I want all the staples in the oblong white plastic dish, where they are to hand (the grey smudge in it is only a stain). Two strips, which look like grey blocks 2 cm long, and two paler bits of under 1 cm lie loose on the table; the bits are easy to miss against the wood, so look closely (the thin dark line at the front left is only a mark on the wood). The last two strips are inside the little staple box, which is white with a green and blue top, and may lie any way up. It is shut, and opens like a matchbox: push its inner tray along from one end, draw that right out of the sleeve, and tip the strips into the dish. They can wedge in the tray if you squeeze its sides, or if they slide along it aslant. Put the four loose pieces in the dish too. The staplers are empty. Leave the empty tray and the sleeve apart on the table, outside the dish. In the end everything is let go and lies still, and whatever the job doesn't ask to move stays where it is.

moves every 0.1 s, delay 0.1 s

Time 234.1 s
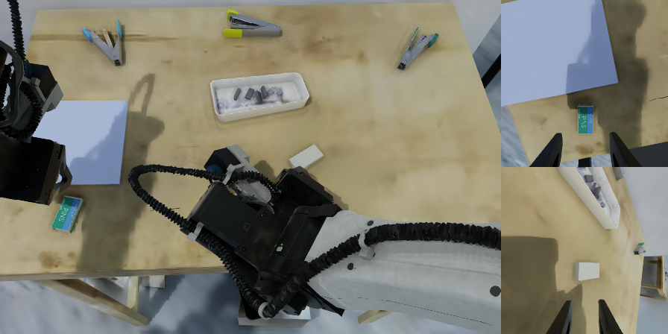C563 R517624311520556581554425538025 L437617305506596528598500481045

R524460493503503498500
R522472494502503496500
R520477495502503496500
R515482498502502498500
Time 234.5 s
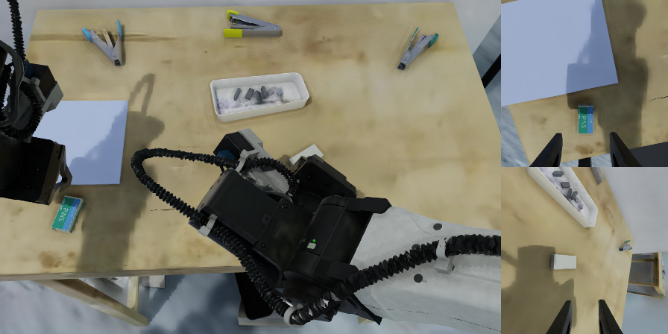C563 R520616309521555581554425538025 L437617305506596528598500481045

R511483500503502500500
R508485501504502500500
R507487501503502500500
R506488501504502500500
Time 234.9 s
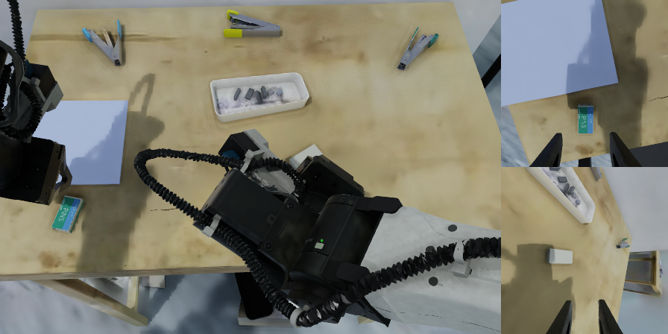C563 R522615308522556580553424538025 L437617305506596528598500481045

R506487502504502501500
R504488502504501501500
R504492501503501501500
R503497501
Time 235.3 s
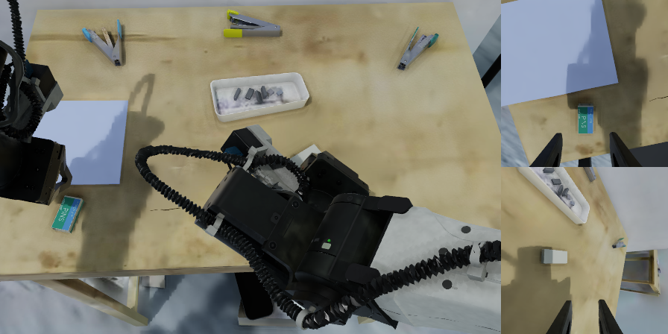C563 R523612309522554581554424536025 L437617305506596528598500481045

R502502500
R502503500
R502504499
R502504499
R502504499
R501503499
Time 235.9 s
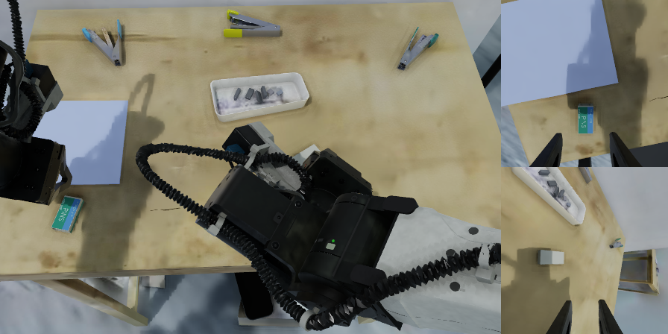C563 R523611309523553582554423535025 L437617305506596528598500481045

R501502500
hold
hold
hold
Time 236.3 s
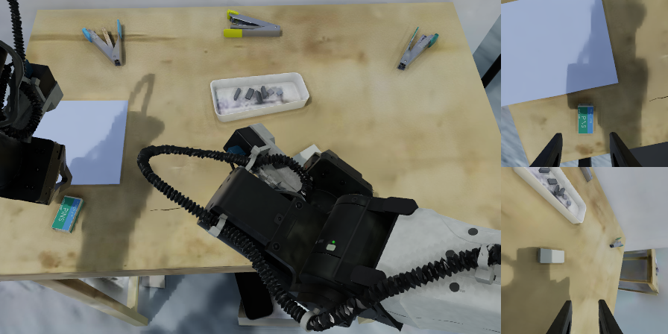C563 R523611309523553582553423535025 L437617305506596528598500481045

hold
hold
hold
hold
